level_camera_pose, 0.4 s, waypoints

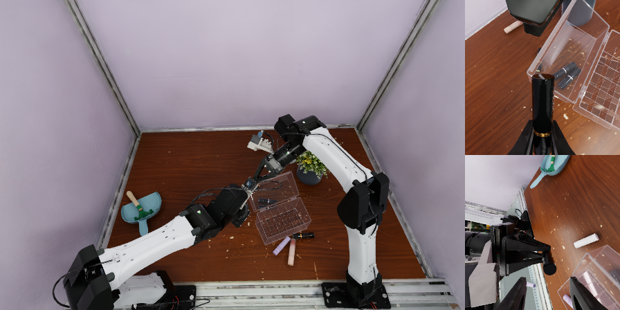R 64 642 421, -76 55 -35, 25 74 62, 44. L 12 704 366, 38 67 64, 75 18 -64, 18. Camera 868, -2 78 63, 100 2 0
R516660355424555465525574562044 L503676342538567564575518436018

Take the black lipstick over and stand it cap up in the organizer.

R516661355424554465525575561044 L504675342539566564575517436000
